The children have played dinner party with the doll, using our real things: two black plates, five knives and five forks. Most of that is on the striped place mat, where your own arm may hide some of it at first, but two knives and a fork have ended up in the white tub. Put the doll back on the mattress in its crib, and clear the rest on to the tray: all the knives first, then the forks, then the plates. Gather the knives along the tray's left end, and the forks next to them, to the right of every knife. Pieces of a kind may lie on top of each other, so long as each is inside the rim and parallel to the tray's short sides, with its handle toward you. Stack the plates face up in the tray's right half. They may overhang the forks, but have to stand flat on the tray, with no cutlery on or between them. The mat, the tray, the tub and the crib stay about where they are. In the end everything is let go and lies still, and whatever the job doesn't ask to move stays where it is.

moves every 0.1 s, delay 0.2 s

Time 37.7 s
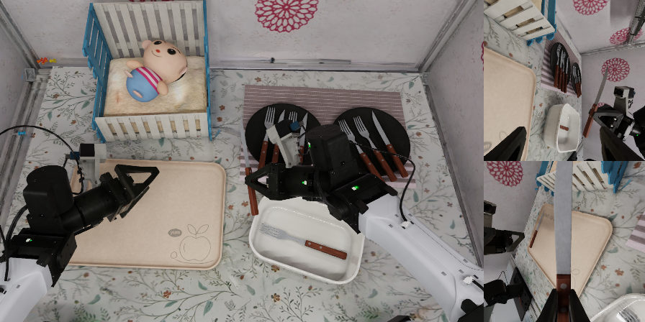C563 R506669329421554528561571536013 L460667327573534559541409501075

R481465513491503529490 L531463473501516478505
R483464508490501528490 L529463470500517479508
R485463505489499528490 L528464468499517480505
R487463502489496527490 L529466472500515483505
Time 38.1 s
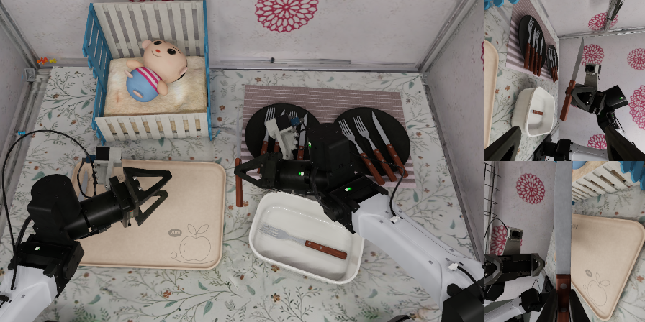C563 R501665331411537526543588522013 L470660320586519548521402501085

R489464499489495526490 L531469478501513485500
R491466497490494523490 L533476491503509490500
R493468495492494521490 L533484502503504493500
R495470496495495517490 L531487510504500496500
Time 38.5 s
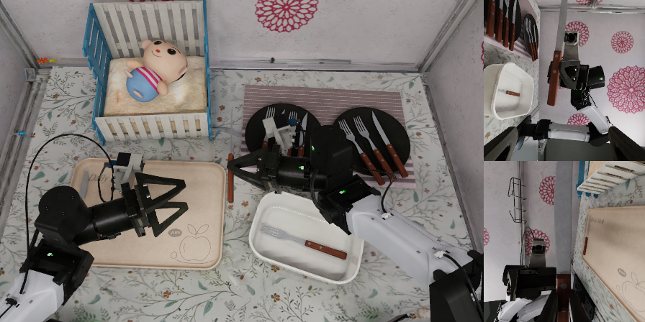C563 R497660331405521521523597509013 L478654313593508535507400503091

R497475498497496514490 L526481515507497496500
R498478500500498510490 L519475515509496496500
R499483502502499507490 L515476514509495496500
R500486503503500505490 L513479512508496496500
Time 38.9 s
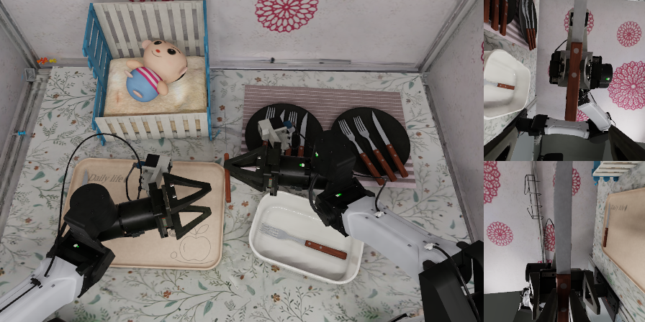C563 R495656328401508514508600498013 L489656312596507527505400508091

R500489504504501504490 L513482511507496497500
R500491504504502503490 L511483510506497497500
R500492505504502503490 L510482509506497497500
R500493504504502502490 L510482509506497496500
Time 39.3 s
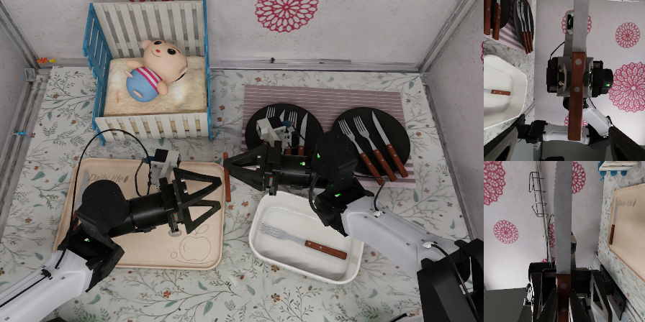C563 R495653328401504511504600496013 L494654314596506529505400506091

R500495504503502502490 L510483509506498496500
R500497503 L509483508506498496500
R501498503 L506482507507498497500
R501500502 L504480505507498496500
